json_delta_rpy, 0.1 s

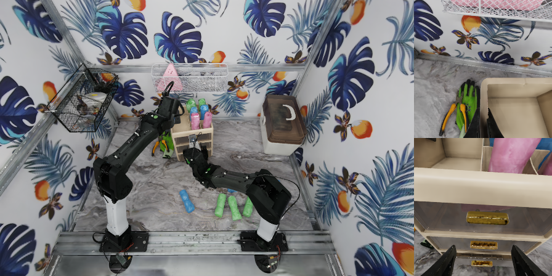R 391 6 184, 93 17 -32, 20 -98 5, 67. L 521 129 274, 81 15 -57, 18 -98 -1, 8. Camera -116 -58 886, 62 0 -78, 0 -100 0

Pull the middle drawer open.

{"right": {"position": {"x": 0.8, "y": 0.4, "z": -8.6}, "rotation": {"roll": 0.1, "pitch": -0.2, "yaw": 0.1}, "grip": 0.72}, "left": {"grip": 0.00}}
